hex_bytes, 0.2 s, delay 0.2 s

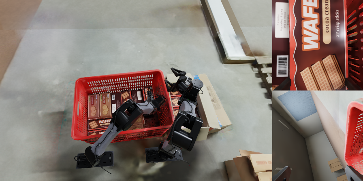R 190 771 510, -54 11 84, -27 91 -30, 91. L 94 1087 449, 2 87 49, 99 -8 11, 77. Camera 1294, -1 88 47, 100 1 0

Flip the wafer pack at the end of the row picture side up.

8077FB8008058147FE0007A97DB88E8477B283B3B8
